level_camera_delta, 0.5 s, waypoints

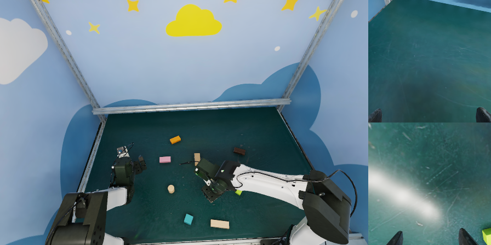R 103 764 263, -6 99 15, 81 -4 58, 62. L -283 757 413, -21 51 84, 95 -8 29, 92. Camera 832, -2 76 65, 100 3 0

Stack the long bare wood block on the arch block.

R523508397499423506495 L500500500
